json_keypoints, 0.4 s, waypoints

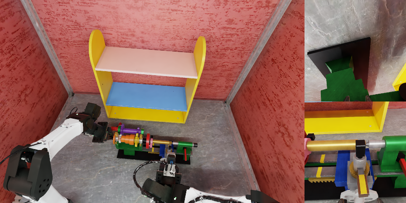R 217 -119 148, 92 -8 -38, -8 -100 1, 34. L 346 178 119, 19 -44 -88, 96 -8 25, 17. Camera -60 -33 882, 66 0 -75, 4 -100 3
{"right": {"points": [106.0, -109.7, 193.9, 218.7, -91.8, 147.9, 214.5, -145.8, 148.4]}, "left": {"points": [322.8, 230.5, 224.8, 363.4, 176.3, 124.0, 328.2, 179.4, 114.8]}}

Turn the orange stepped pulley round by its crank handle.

{"right": {"points": [106.0, -109.9, 194.0, 218.6, -92.0, 148.0, 214.4, -145.9, 148.5]}, "left": {"points": [323.1, 229.2, 224.8, 374.3, 174.6, 126.6, 317.2, 178.7, 112.2]}}
